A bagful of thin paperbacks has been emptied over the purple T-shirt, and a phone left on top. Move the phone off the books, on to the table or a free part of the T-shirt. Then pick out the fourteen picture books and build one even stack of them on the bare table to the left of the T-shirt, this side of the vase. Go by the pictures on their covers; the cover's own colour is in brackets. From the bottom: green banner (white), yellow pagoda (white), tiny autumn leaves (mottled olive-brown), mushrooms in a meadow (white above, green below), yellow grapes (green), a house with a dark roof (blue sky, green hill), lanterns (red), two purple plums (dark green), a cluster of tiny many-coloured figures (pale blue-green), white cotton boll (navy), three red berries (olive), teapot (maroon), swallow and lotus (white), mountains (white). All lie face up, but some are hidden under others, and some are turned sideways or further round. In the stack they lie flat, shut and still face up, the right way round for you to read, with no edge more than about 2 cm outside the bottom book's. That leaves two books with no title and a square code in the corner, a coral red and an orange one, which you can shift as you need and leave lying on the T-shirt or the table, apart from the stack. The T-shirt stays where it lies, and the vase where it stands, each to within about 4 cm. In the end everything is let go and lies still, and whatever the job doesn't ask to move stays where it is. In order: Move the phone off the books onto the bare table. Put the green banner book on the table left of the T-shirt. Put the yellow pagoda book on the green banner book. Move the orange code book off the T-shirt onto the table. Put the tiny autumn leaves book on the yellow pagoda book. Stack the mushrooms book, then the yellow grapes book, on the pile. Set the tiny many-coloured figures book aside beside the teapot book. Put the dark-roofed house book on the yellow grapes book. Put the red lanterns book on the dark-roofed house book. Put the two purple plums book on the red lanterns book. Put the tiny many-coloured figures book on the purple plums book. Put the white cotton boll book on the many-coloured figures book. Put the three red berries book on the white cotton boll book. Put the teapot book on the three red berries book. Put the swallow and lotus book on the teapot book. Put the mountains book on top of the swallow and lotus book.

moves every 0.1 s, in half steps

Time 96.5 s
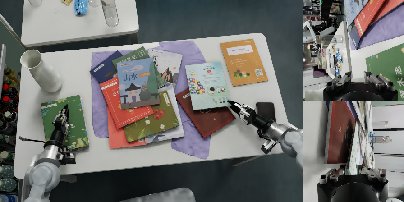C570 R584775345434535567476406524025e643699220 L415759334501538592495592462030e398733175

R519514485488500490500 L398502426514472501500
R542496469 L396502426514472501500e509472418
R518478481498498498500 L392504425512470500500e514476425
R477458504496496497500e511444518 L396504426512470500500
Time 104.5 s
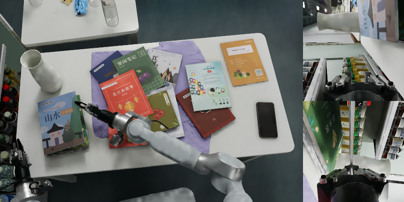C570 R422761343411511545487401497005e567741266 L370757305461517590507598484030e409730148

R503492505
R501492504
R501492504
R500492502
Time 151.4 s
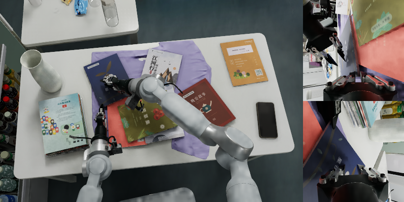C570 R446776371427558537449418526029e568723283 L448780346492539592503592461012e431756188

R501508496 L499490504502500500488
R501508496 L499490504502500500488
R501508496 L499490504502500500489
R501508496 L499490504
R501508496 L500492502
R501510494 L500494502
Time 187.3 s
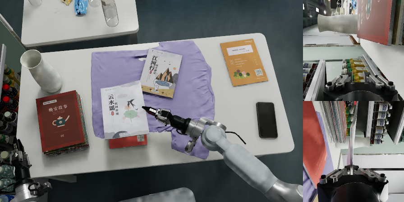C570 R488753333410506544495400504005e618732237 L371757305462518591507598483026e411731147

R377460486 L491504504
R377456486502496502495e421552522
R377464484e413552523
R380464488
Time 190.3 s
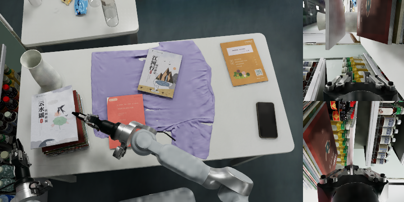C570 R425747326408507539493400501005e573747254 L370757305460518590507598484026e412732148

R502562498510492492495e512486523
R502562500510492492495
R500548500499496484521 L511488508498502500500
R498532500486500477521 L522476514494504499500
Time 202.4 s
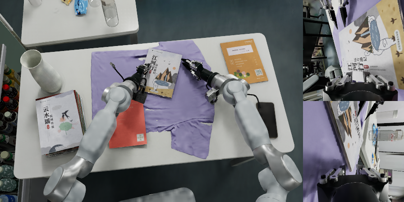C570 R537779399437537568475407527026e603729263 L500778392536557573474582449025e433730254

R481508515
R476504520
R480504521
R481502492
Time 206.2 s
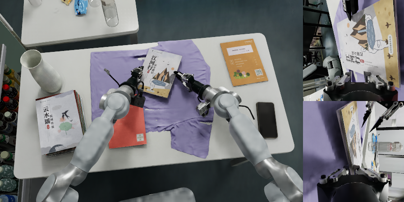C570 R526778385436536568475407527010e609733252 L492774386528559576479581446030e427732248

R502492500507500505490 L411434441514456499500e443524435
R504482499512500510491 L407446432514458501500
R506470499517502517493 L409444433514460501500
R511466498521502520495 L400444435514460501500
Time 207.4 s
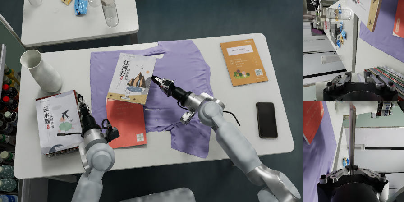C570 R496755368420511559491401506004e604738248 L428750343460538583511592463030e427754199

R399470449500484500497 L383464430513486504500e503504407
R396464448502484502497 L383474428514490503500e515504393
R394464448502484502497 L380480423514492503500
R396466448502484500497 L376478423513494504500
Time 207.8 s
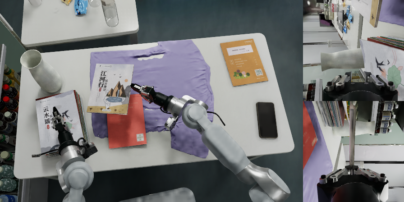C570 R474750357413511549491401506004e597741251 L407748329456530584511595472030e426753179

R396466448504484501497 L377478425513498504500e510482398
R396470448502484502497e443518514 L379478425511500504500e518478402
R396476448500482502497e436518515 L374480420512500502500
R396480448502482502497 L385500428511502504500
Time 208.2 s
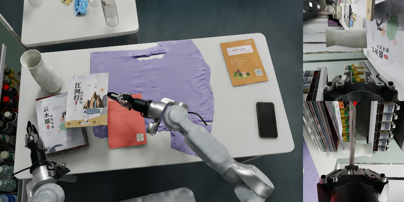C570 R452745345408510537491401504004e586744255 L386746314459523588510597479030e427747160

R398490455502484500497 L396530436509502506500
R399500453500484500497 L423550452506502503500
R402498456500486500497 L441552465504500503500
R423502466500490500497 L463534481
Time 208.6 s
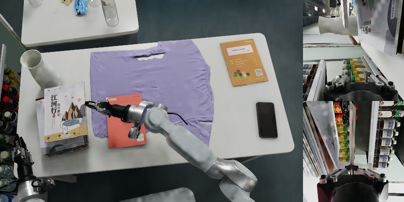C570 R431745335404510526490400503004e574744259 L373757306461520590508598482030e427743151

R438504472500490500497 L472518489
R462504487500494500497e485486526 L484496497
R476500496e497482526 L488490498
R495502503 L492484501
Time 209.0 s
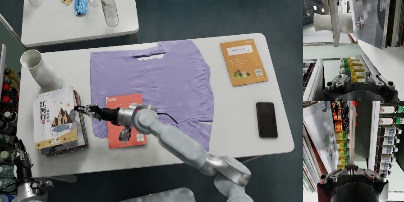C570 R423745331403510522490400502004e570743262 L372759305461520590508598481030e428743150

R503502505 L492484501
R504500509 L492484501
R504498509 L491484503
R504498509 L495488503
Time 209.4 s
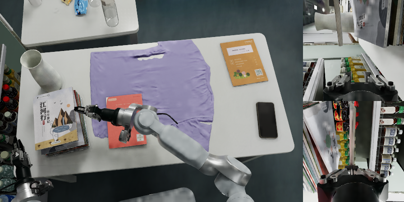C570 R423746331403510522490401502004e570743263 L371758305460519590508598482030e428743150

R503496507 L498490502
R503498507 L498494500
R501498504
R501498504
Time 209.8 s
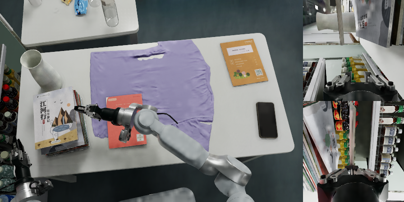C570 R423745331403510522490400502004e570742263 L371757305460519590507598483030e428743150

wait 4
R500506500
R500512500500498500497
R498528498500496500497
R497540493502494500497e504490513
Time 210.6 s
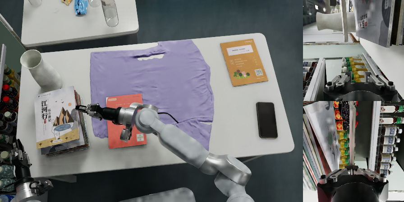C570 R424748332403508521492400502004e570742263 L371757305460519590507598483030e428743150

R495548493e501488514
R497552495500494498497
R496534497497496485523
R494516497494498475523
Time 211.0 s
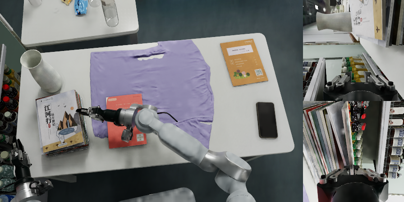C570 R424757332403514519487401503007e570740266 L371757305460519590507598483030e428743150

R493490495496498475518
R495496495496500475505
R496498497496500475500e499468536
R495498495497498473500e494462542
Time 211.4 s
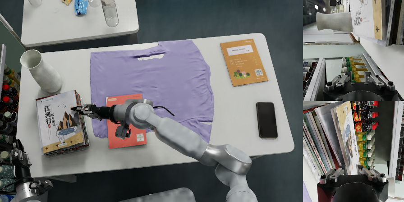C570 R423756332408534518467406507025e571735271 L371757305460519590507598483030e428743150

R520500504499498484500
R543498510
R560488503500502498500
R559464488500504500500
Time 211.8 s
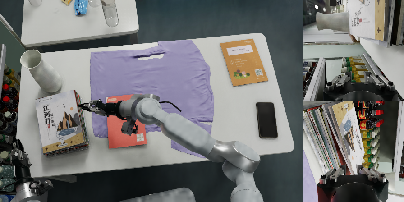C570 R431752334409538519463407508026e578733272 L371757305460519590507598483030e428743150

R563466455503514505500
R575488432505524507500
R578504406503522509500
R575494410502522511500
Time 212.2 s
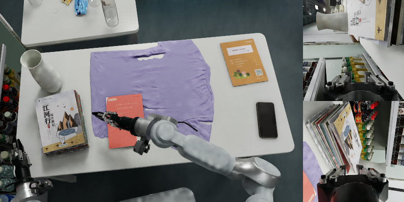C570 R447749324412532536470405511026e594737259 L371757305460519590507598483030e428743150

R574494418503522509500
R570496419501522508500
R557498431501518506500
R545498441501514504500
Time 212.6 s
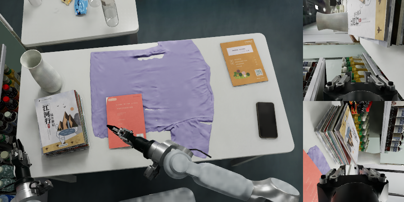C570 R461747311418526551477403513026e607739243 L371757305460519590507598483030e428743150

R530500461499508504500e523504449
R518504471498504502500e513504464
R508504487
R502504490
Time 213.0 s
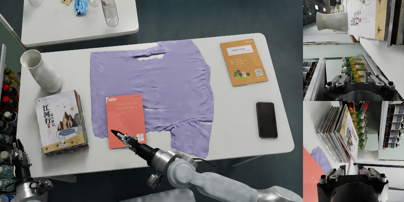C570 R465747307419525554479403514026e610739237 L371757305460519590507598483030e428743150

R501506494
R501506494
R501508494
R501508494
R499504496
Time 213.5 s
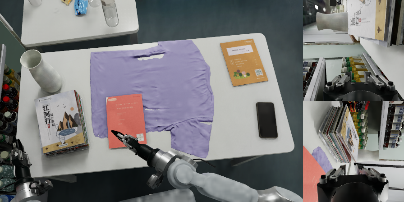C570 R465747307420525554479403514026e610739237 L371757305460519590507598483030e428743150

R498502498
hold
hold
hold
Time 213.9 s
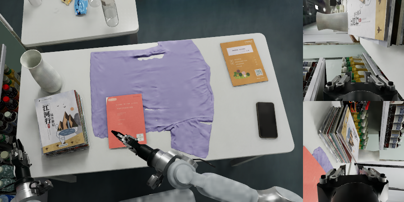C570 R465747307420526554479403514026e610739237 L371757305460519590507598483030e428743150

hold
hold
hold
hold
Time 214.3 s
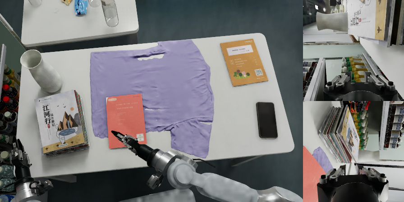C570 R465747307419526553479403514026e610739237 L371757305460519590507598483030e428743150

hold
hold
hold
hold
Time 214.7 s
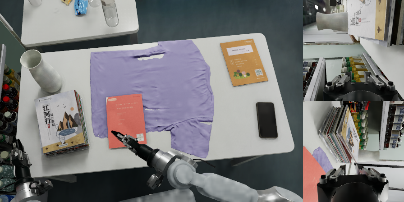C570 R465747307419526553479403514026e610739237 L371757305460519590507598483030e428743150

done
